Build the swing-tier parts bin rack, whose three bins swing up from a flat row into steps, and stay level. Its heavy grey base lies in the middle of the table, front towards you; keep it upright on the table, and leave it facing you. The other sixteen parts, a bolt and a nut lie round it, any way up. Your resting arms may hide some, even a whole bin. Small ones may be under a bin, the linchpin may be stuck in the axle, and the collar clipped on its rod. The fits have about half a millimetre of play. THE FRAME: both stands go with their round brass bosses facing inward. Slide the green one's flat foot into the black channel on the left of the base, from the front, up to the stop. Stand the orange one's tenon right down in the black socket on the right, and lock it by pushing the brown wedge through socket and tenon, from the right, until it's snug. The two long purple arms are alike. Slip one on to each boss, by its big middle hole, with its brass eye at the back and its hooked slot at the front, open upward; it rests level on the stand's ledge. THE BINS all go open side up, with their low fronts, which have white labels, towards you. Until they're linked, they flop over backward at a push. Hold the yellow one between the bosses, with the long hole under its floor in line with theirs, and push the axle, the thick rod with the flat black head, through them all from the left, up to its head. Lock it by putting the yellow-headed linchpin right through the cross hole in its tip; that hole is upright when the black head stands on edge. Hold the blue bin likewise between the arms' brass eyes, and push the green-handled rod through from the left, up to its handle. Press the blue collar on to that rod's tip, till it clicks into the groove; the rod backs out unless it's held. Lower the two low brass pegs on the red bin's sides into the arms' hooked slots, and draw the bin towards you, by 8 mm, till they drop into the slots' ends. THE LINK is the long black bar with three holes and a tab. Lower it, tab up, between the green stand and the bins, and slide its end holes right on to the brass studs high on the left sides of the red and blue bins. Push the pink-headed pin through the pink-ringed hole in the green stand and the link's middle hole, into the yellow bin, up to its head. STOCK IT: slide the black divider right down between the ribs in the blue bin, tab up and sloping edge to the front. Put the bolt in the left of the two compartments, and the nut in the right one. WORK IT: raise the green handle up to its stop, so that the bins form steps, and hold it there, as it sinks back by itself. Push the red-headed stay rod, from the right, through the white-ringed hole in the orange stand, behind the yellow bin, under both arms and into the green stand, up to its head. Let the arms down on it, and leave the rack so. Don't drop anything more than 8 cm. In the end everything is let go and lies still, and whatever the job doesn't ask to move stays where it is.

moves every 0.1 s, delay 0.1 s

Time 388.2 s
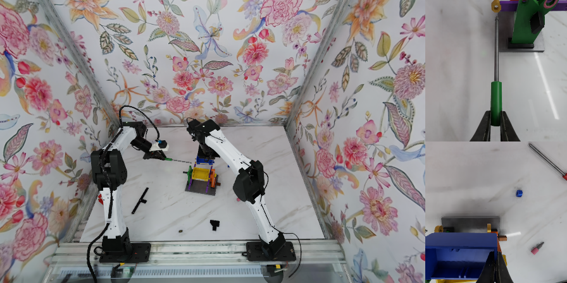C551 R503686375516597519598486485003 L436702385564576490483501401012

R495504502
R495505502
R495505502
R495505502
R495505502
R495504502
R495505502
R495504502
R495504502
R495504502
R495504502
R495504503
R496504502
R497503502
R497502502
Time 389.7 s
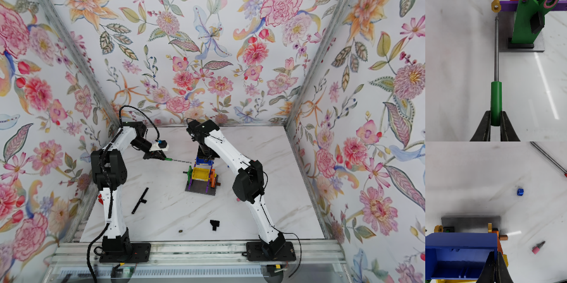C551 R502687374516597518598486484003 L436702385564576490483501401012

R498501502
R498501501
R498501501
R498501501
R498501501
R497505501 L503501499
R496508502 L506501499
R496511501 L507501500
R497510502 L508499502501500499490
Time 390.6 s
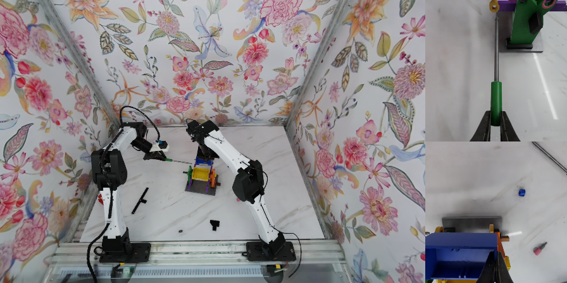C551 R502688374516597518598487484003 L436703384564576488483499401012

R497508502 L506499503
R497506502 L503499503
R497507502502500501499 L502499503
R498506501 L502498503
